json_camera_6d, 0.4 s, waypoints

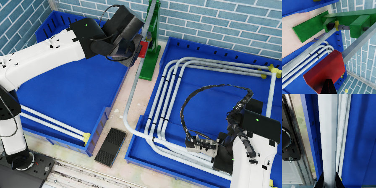R 229 200 627, 1 55 84, 35 -79 51, 13. L -11 -151 718, 37 -14 92, 41 -86 -30, 0. Camera 800, -1 -52 -85
{"right": {"position": [0.229, 0.200, 0.627], "rotation": [-0.938, -0.285, 0.198, 0.347, -0.786, 0.511], "gripper": 0.013}, "left": {"position": [-0.011, -0.151, 0.718], "rotation": [-0.835, -0.486, 0.259, 0.409, -0.862, -0.299], "gripper": 0.000}}

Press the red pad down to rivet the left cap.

{"right": {"position": [0.227, 0.194, 0.617], "rotation": [-0.938, -0.283, 0.202, 0.347, -0.790, 0.505], "gripper": 0.000}, "left": {"position": [-0.023, -0.190, 0.636], "rotation": [-0.845, -0.487, 0.218, 0.316, -0.786, -0.531], "gripper": 0.000}}
